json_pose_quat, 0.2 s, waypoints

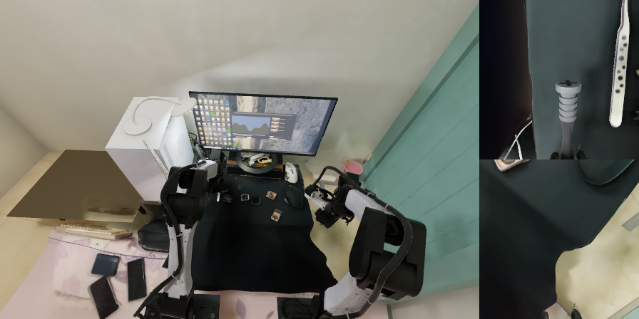R 312 -260 154, 20 16 -97, 63 -77 0, 12. L 465 184 78, 18 20 -96, -7 -97 -22, 8. Camera -41 24 930, 63 3 -78, 3 -100 -1
{"right": {"position": [0.312, -0.260, 0.154], "rotation": [0.043, -0.934, -0.334, -0.122], "gripper": 0.012}, "left": {"position": [0.465, 0.184, 0.078], "rotation": [0.106, -0.989, 0.044, -0.088], "gripper": 0.008}}

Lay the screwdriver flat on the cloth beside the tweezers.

{"right": {"rotation": [0.044, -0.933, -0.334, -0.122], "gripper": 0.011}, "left": {"position": [0.471, 0.182, 0.086], "rotation": [0.094, -0.990, 0.046, -0.098], "gripper": 0.003}}
